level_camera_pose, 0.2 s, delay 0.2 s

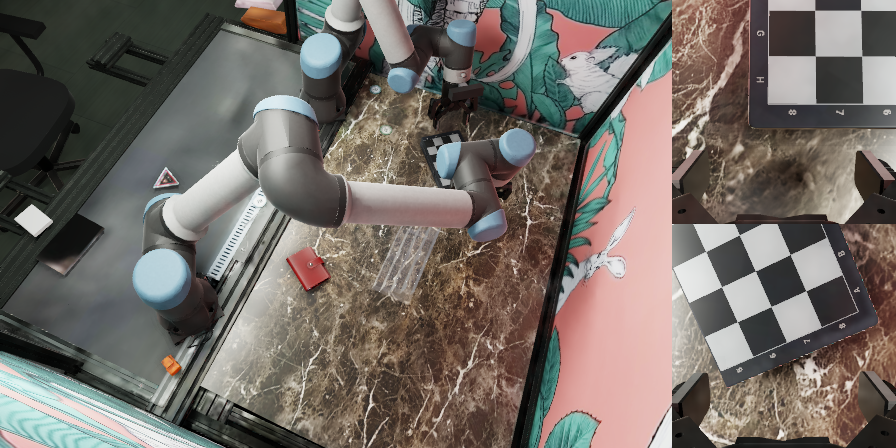R 370 1052 631, -4 99 16, 99 7 -16, 85. L 354 1097 913, 8 95 -30, -97 0 -24, 85. Camera 1135, 0 89 46, 100 0 0
R592763408496599516599507484085 L589774478508595470403500476085

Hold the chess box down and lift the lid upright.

R594764408496599517599506486085 L589774478507595470403500476085
